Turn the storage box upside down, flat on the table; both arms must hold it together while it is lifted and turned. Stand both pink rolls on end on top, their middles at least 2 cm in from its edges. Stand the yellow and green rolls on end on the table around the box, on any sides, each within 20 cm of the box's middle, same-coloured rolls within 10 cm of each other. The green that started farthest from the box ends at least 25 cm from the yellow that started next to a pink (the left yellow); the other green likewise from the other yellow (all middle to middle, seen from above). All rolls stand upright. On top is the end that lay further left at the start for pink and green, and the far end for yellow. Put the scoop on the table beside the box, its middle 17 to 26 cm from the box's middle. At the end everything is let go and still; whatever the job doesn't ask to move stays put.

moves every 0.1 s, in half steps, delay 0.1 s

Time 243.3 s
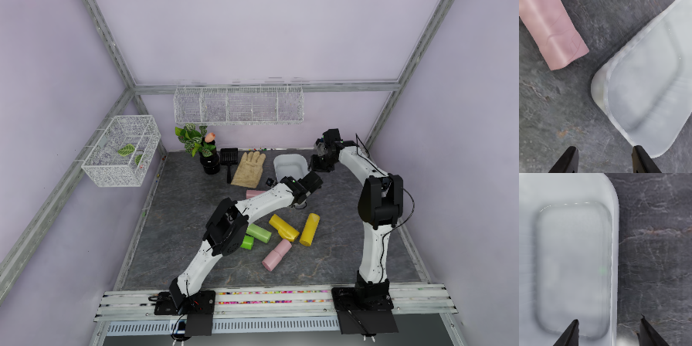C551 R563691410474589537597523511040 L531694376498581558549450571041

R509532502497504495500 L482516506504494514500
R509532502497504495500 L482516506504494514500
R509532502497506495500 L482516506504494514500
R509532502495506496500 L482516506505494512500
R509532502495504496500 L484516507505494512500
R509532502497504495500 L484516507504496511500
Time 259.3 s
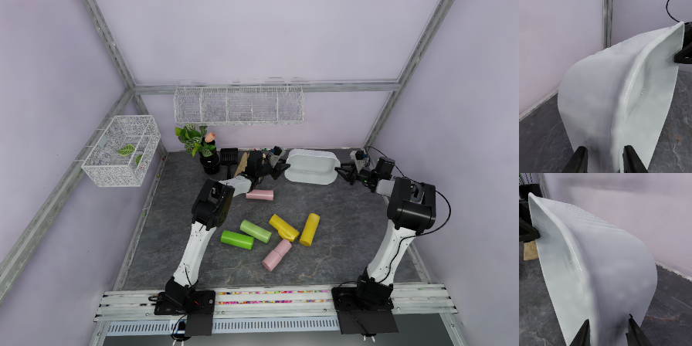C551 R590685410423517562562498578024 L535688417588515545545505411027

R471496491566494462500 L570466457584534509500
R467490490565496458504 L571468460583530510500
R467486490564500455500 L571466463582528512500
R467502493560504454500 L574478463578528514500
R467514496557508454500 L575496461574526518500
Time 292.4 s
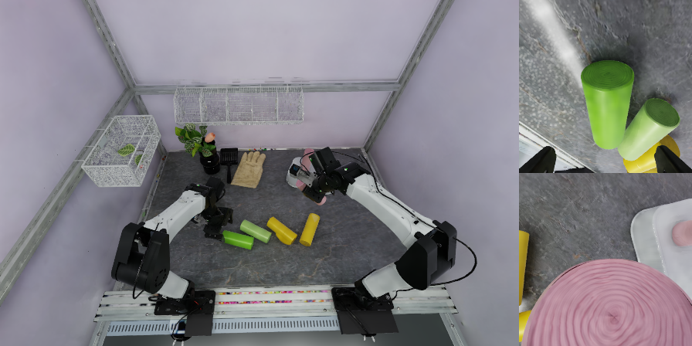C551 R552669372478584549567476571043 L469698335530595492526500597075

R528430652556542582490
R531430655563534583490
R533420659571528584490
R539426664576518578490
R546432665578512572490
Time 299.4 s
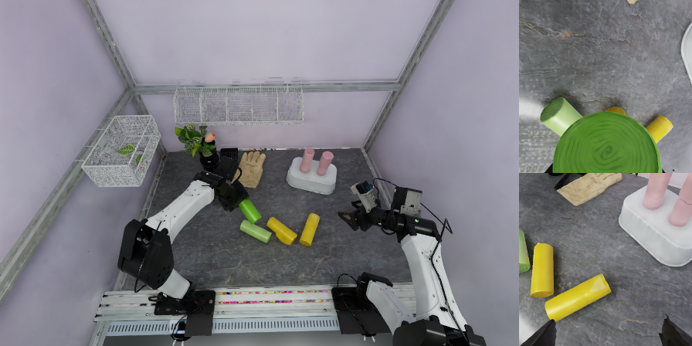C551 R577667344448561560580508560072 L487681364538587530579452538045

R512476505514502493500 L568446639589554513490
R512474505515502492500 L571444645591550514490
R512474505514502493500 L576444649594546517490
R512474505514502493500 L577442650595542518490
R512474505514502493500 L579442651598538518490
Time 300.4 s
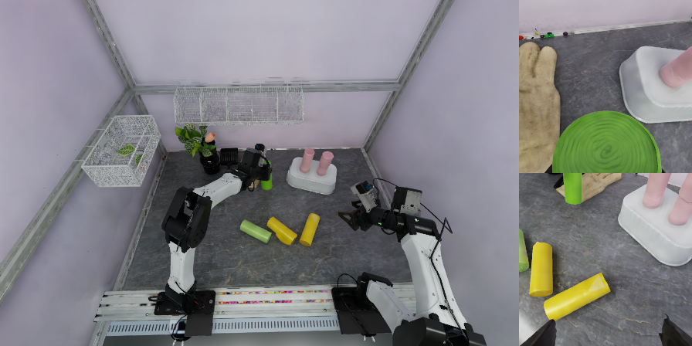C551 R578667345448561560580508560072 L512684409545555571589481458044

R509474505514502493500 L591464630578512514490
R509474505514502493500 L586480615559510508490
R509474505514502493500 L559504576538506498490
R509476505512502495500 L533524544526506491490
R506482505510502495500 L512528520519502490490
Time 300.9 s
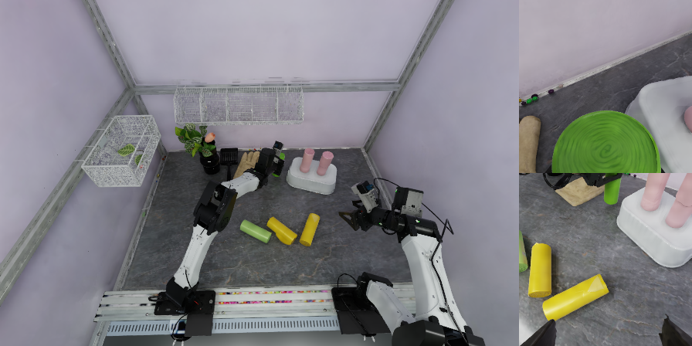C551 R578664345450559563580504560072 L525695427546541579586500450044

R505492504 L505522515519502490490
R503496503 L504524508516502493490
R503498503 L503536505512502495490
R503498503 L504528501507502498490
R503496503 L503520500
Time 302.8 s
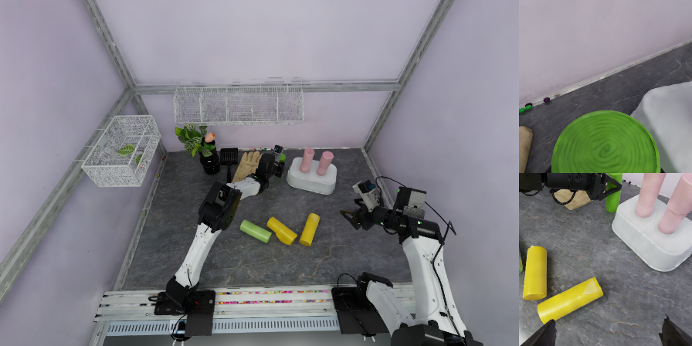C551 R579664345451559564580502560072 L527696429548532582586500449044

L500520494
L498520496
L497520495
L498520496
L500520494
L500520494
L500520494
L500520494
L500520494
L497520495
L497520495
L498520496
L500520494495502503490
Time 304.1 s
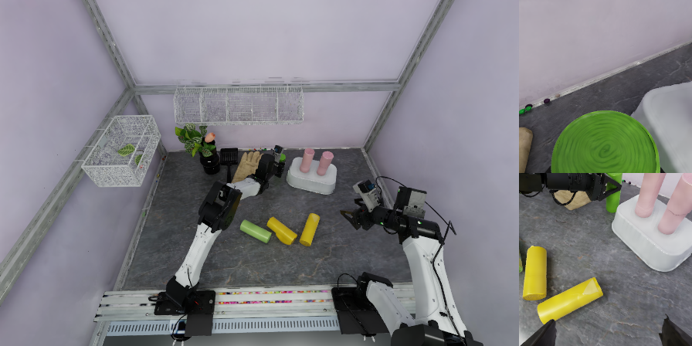C551 R579664345451559564580502560072 L527696429548531582586501449044

L500520494495502503490
L500520494495502503539
L500520494495502503539
L500518494495500503533
L500496500
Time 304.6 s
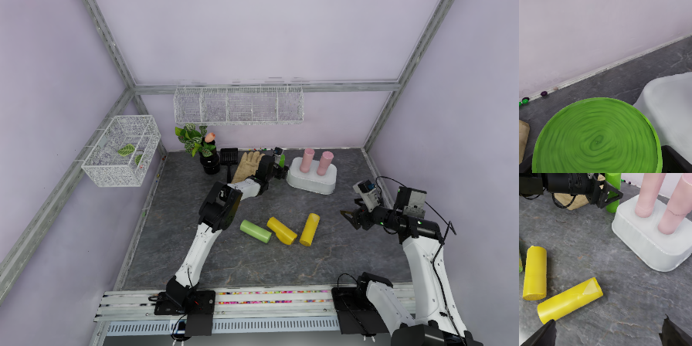C551 R579664345451559564580502560072 L526702428547537580586501449082

L503468505505500497500
L504458508508500494500
L504458508508500494500
L505452507508500494500
L505446507508500494500
L505442507508500494500
L506436508511500493500
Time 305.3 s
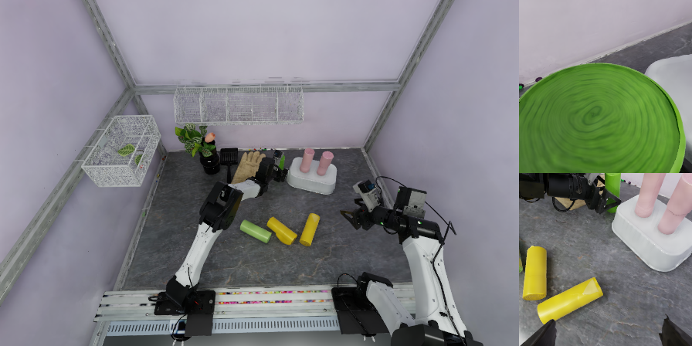C551 R579664345451559564580502560072 L526705427547539579586501448082

L503420503513500490500
L500404497518500489500
L487388478519500487500
L479356463523500485500
L462332439513498482500
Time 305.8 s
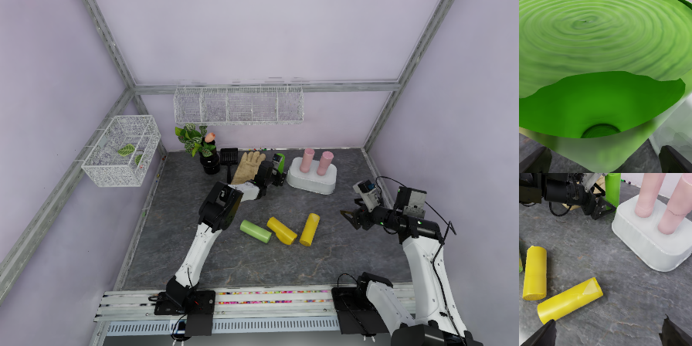C551 R579664345451559564580502560072 L522710421546546576586501448082

L451322422503496479500
L441342408475488471500
L432380400449478464500
R496510505497498500500 L434406407436468461500
R491520508496498499500 L437426410427464462500
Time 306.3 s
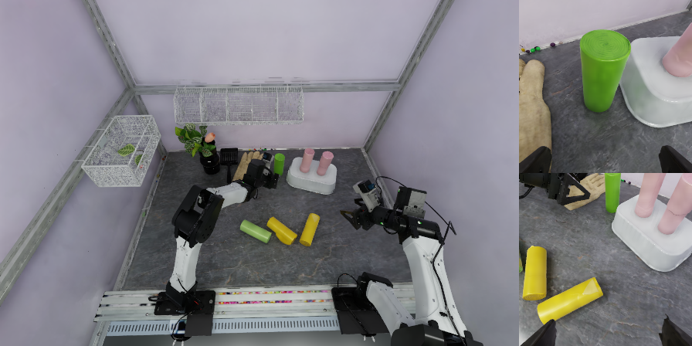C551 R579664345451559564580502560072 L511691402546555570588482456082

R469532500477494499500 L441438408426460463500
R448542487460490498500 L441442405425456465500
R429558479440490491500 L441438405428450468500
R424564472429492482500 L440432407431448470500
R420572471427492472500 L443430407434444473494
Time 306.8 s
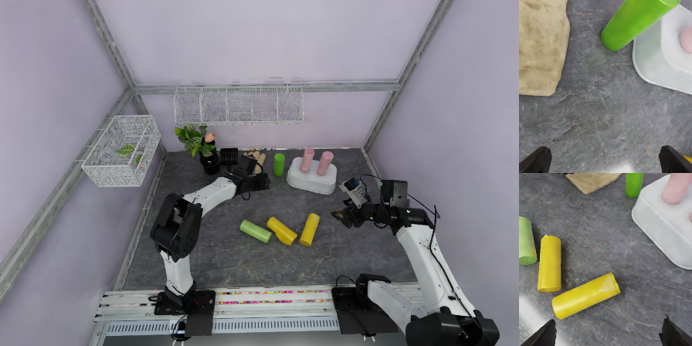C551 R565671345448576540572514568072 L499689383540580545589455501081

R421576470430492462500 L441434405434442476494
R421576472436492451500 L441440405434438478494
R421574475441492442500 L441444405435436481500
R427568480449496433500 L443446407436434485500
R435564484454498427500 L444446408438432487500
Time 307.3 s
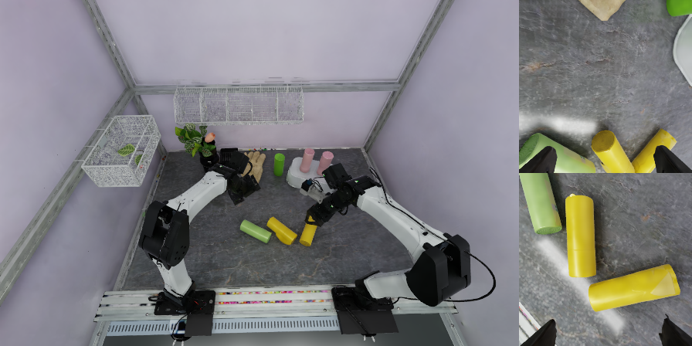C551 R545683344468595505567519572072 L490687369535591523578459546074

R445558487462500421500 L449456412438430492500
R454554492468500417500 L450466413436428495500
R460550498476500427500 L450466410438428499500
R466546500481500436500 L448468406438428502500
R483538496485500456500 L447470408446432504500
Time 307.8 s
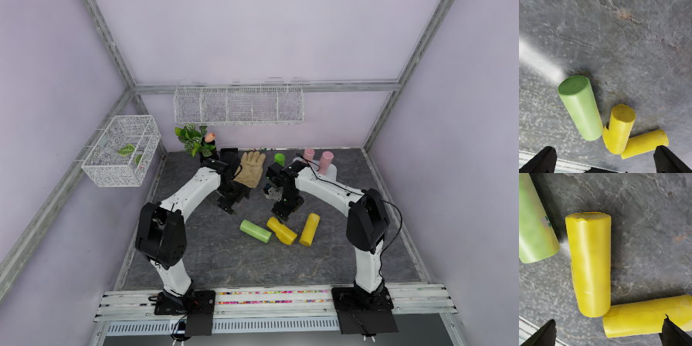C551 R523695351507599490567503574072 L480687353530595496547489587074

R490530494489500472500 L449472409455438504500
R503528490490500484500 L461478438479456500500
R505530491494500492500 L472480468500472497500
R510518485494500492500 L485482490510486498500
R516506482492500491500 L491484498513494500500
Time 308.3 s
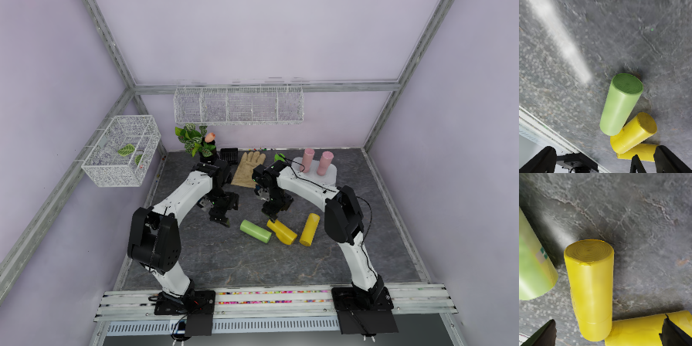C551 R520698353509599491567501574072 L474689344530595489529502596074

R519504477491500489500 L494478498507496501500
R521506476491500489500 L494474492503498503500
R519506474491500489500 L494472492
R521506476491500489500 L494472492
R521506476491500489500 L492472494
R521504476491500489500 L492472494
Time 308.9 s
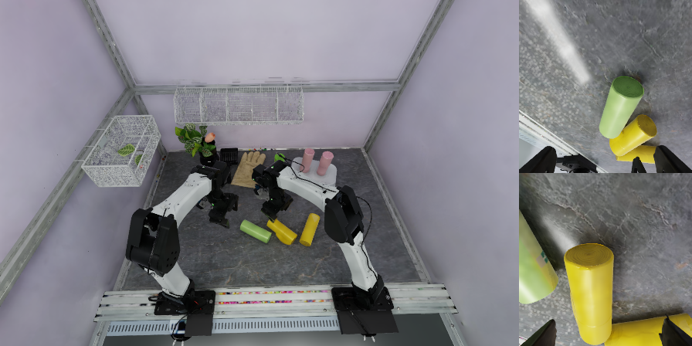C551 R520698354509599491567501574072 L474689344530595489529502596074

R521506476491500489500 L494472495504496501500
R521506476491500489500 L495474496506496500500
R521506476491500489500 L496474499507496501500
R521506476491500489500 L497474497507498501500
R521506476491500489500 L496474499507496501500
R519504477491502489500 L496474499507496501500
R516502482494500492500 L496474499506496500500
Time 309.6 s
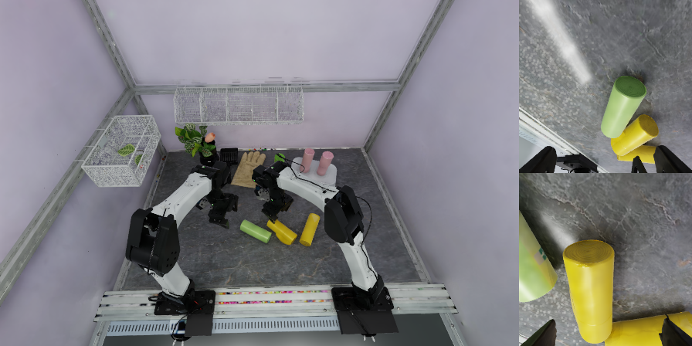C551 R522698352511599488567501574072 L474689344530595488529503596074

R508500488495500496500 L497474497506496500500
R505500491 L497474497506498500500
R504498493 L496474499507498501500
R504498493 L496474499506498502500
R504498493 L496474499506498502500
R502500494 L496474499507496501500
R502498494 L496474499506496500500
R502498494 L496474499506496500500
R502498494 L497474497506496500500
R502498494 L497474497507498501500
R502498494 L496474499507498501500
R502498494 L496476499506498502500
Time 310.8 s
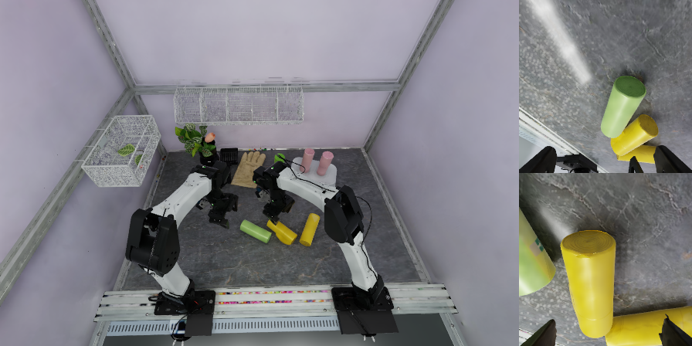C551 R523699351513598487567501574072 L474689344530595488529503596074

R501500496 L496474499507496501500
L496474499506496500500
R491514495503500503500 L496474499506496500500
R481530492506500505500 L496474499506496500500
R478564489508500506495 L496474499507498501500
R474586494508498509495 L496476499506498502500
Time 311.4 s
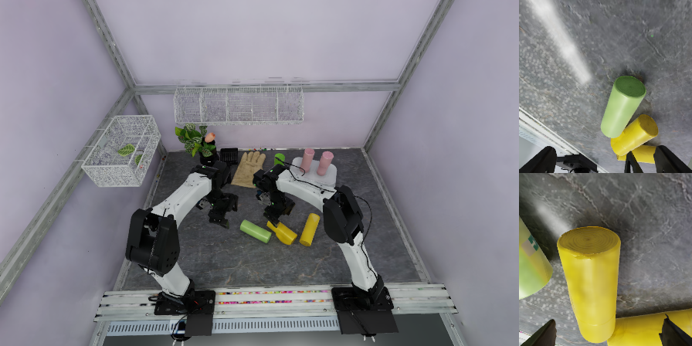C551 R523704348515598485567501574070 L474689344530595488529503596074

R485586503508500509500 L496476499506498502500
R491576511508500506500 L496474499507498501500
R491554513506500505500 L496474499506496500500
R495540512 L496474499506496500500
R495530509503500503460 L497474497506498500500
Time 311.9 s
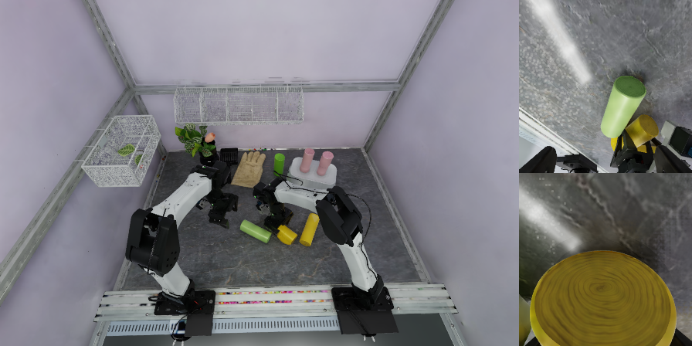C551 R523716346514598487566501575059 L474689344530595488529503596074

R498524506502500501460 L497474497507498501500
R498518506500500500460 L496476499507498501500
R498518506500502500460 L496476499507498501500
R498518506500502500460 L496476499507496501500
R498518506500500500460 L496474499507498501500
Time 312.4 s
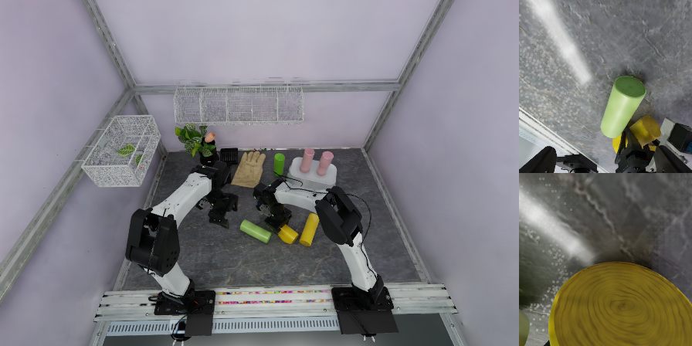C551 R523717346514598487566501575049 L474689344530595488529503596074

R498518506 L496474499506496500500
R498518506 L496474499506496500500
R499488504 L497474497506498500500
R502460501 L497476497507498501500
R505428497497500497490 L496476499507498501500
R511398491495500496490 L496476499506498502500
R526368501495512506490 L506482505508500499500
R540348508494524513490 L518490513510506498500
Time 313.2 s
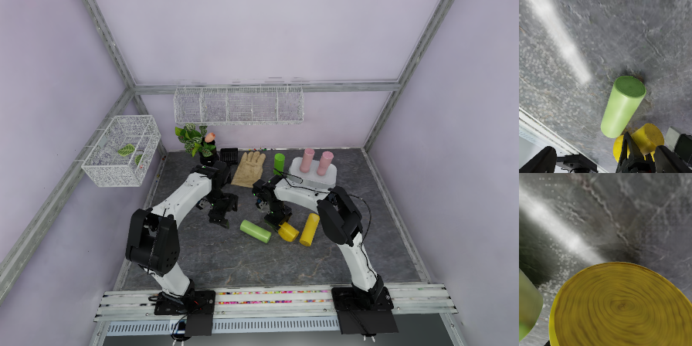C551 R523709347515598485566501575049 L474689344530595488529503596074

R555356531501538533490 L543502521513516498500
R559374551508548549490 L568514529515524497500
R569398548513550556490 L583530529513530498500
R569416545516548558490 L586536529513530498500
R569428545525546558490 L564532520510522498500
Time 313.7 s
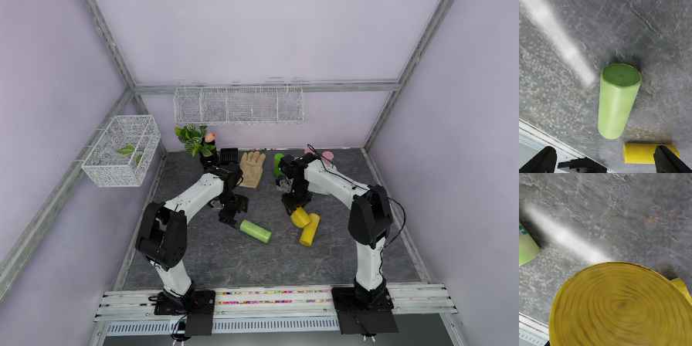C551 R542688356485598489585518549049 L487696345528595485545501589074

R571432550532544558490 L545526515507514498500
R575434553540540555490 L519516508504506501500
R580434560548538554490 L503514503502500501500
R581436566556536548490 L494498500
R585438570565532544490 L490486499
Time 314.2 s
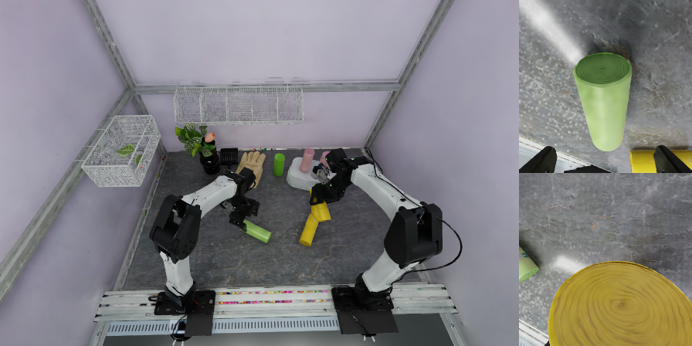C551 R562682361463592512591534525049 L491701345527595484550501587074

R586438575574526537490 L492482501
R590438579582524530490 L492484501
R588436585591516520490 L493484499
R590430589600512512490 L492484501
R584436595604504502490 L492484501
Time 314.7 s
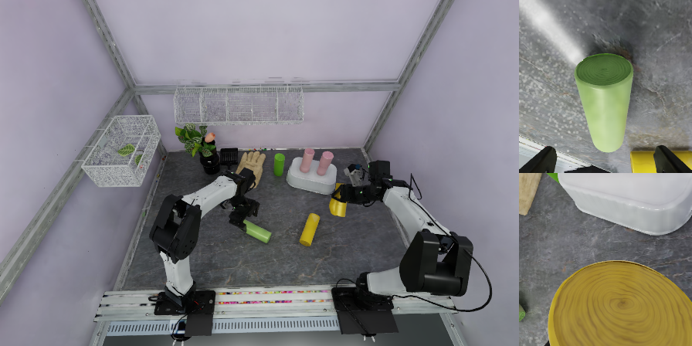C551 R583682369458575551590540515049 L491701345527595483550501587074

R583442597606500493490 L492484501
R572436595611492481490 L492484501
R566428593614488474490 L492484501
R557428596614484465490 L494484500
R553426595613482460490 L497484500
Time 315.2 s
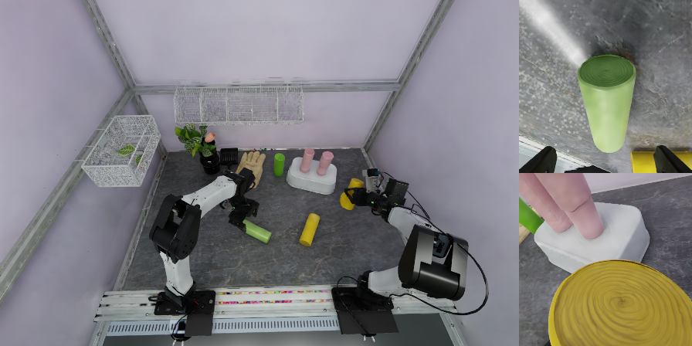C551 R600687382464544582593525528049 L490701345527595482549502587074

R533436609601478462490 L500484503
R515448618587476466490 L502484504
R506480586562482477490 L502484504
R505498549543492484490 L502484504
R499494520534494487490 L500484506
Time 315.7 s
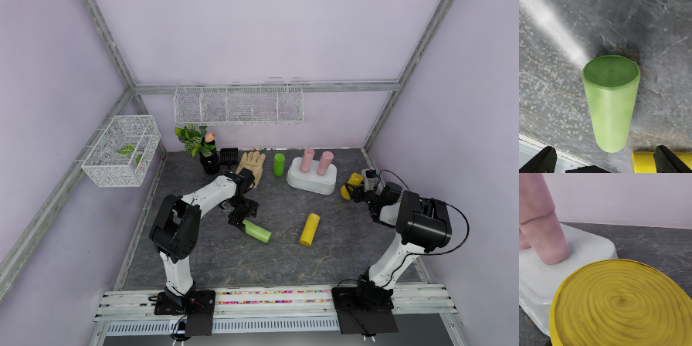C551 R605697395462528588593510537049 L490701344527595482549503587074

R498498512528496489490 L500484506
R499498510523496491490 L502484507
R499508507518498494490 L502486507
R498508506511498496490 L502486507
R497508503504498498490 L502486504
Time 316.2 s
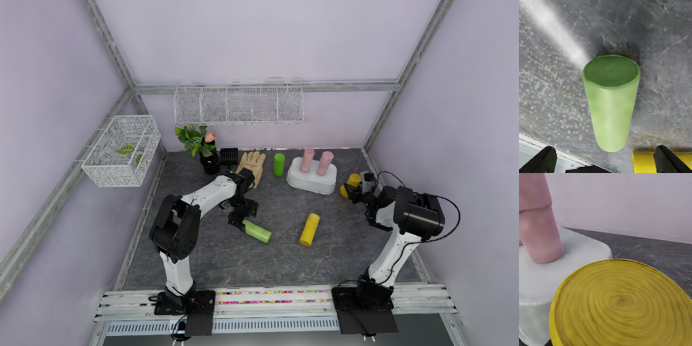C551 R605698397462519590592502539049 L490700345527595482549503587074

R499508502 L503486505
R499508502 L503486505
R499508502 L503486505
R499508502 L502486504
R499508502 L503486505
R499508502 L502488504
R499508502 L502490504
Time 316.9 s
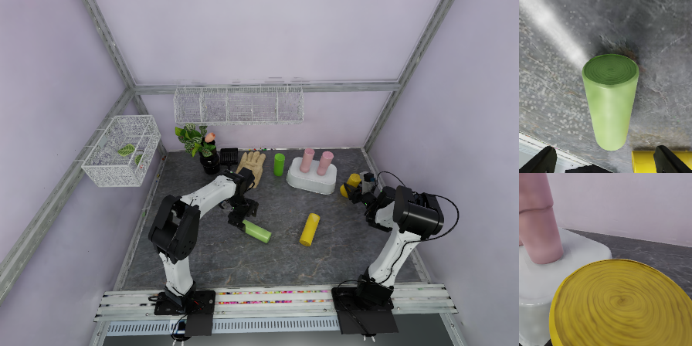C551 R605698398461518590592501539049 L490700345527595483549502587074

R500508500 L502490504
R498508499 L502490504
R498508499 L502490504
R498508499 L502490504
R498508499 L502490504
R500508500 L502492504
R500508500 L502494501
R500508500
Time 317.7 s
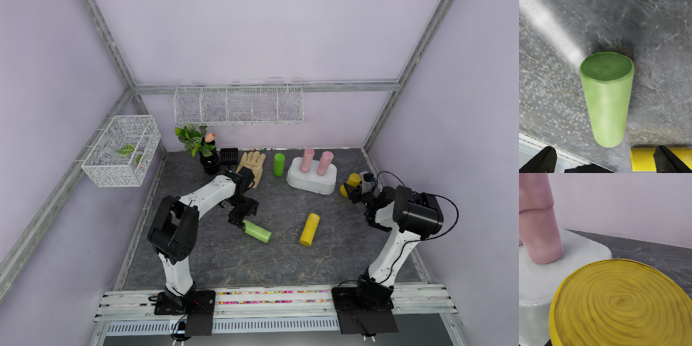C551 R605698398461518590592501539049 L490699345527595484549500587074

R498508499
R498508499
R498508499496502502534 L506526502500498500500
R500508500496502502534 L513550506503496500500
R500504500496500502529 L519580506503494500500
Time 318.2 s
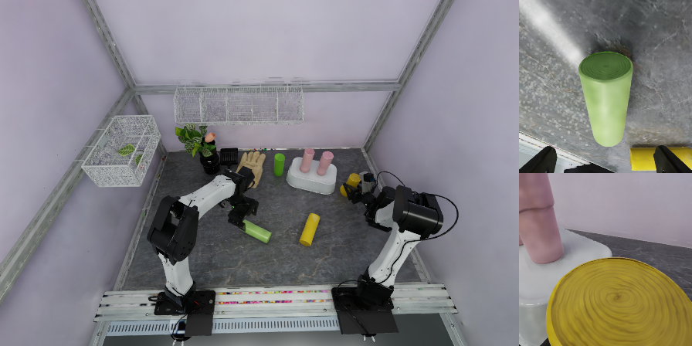C551 R605701397461520590592503539081 L491699346528595485549499587074

R502486501 L522604505503492500500
R502472504508500496500 L520606501
R500464506511500496500 L518598497499496502500
R504462493511498496500 L511574496
R504460480510496495500 L507556495497498500500
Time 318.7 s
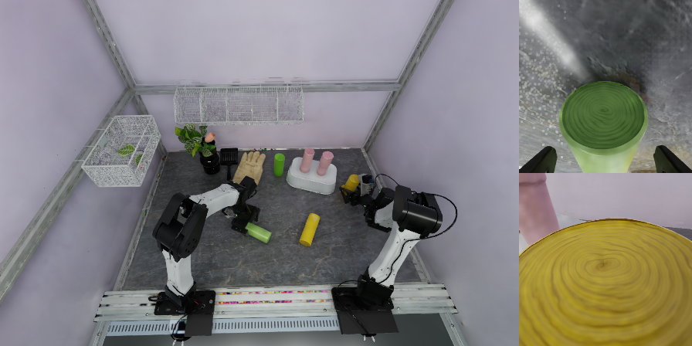C551 R605704397461524589592507539081 L492713345528595487547499588074

R512448452510494498500 L502544494496500502460
R517430431511492496500 L501538493495500503460
R520416412496508507500 L499534492493500502460
R511418404478522520500 L501532490493500502460
R476430417455524535500 L498506490493500502460
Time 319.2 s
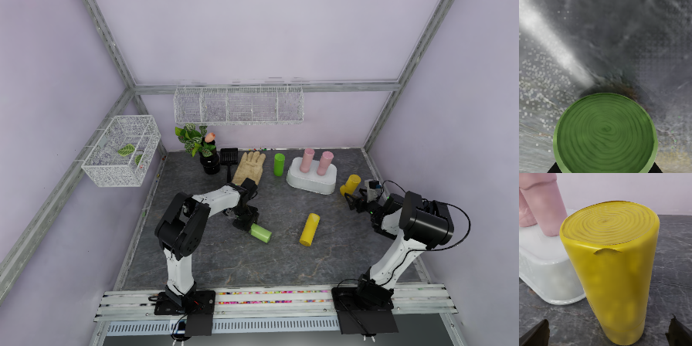C551 R607697381464530588593518532081 L493714345529595488547497588042

R454448437437526543500 L495478490495500503460
R443476444422526549500 L489446485490500505490
R437496438413526550500 L490416481490500505490
R441500434410526544500 L507402511513520498490
R437498428408526537500 L520404535534540494490
